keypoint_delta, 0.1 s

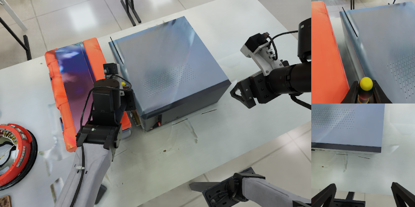R 249 422 240, -23 89 39, 88 1 48, 89. L -106 524 286, 6 57 82, 99 -14 2, 23. Camera 713, 0 91 41, 100 0 0

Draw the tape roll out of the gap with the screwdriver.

R500500500496500498504500502 L508492493482493504528488506
